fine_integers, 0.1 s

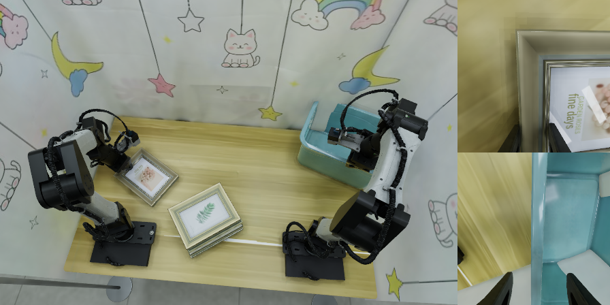R 232 -392 206, 19 11 -98, 92 -37 14, 54. L 237 358 24, 13 -24 -96, -55 -83 13, 26. Camera -162 -40 955, 46 3 -89, 7 -100 1
23248,-39223,20646,25638,17501,3405,5371,23746,35799,2445,28194,-8224,2896,2645

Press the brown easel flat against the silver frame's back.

23065,-39126,20639,25719,17502,3369,5388,23245,35644,2347,28123,-8155,2597,0
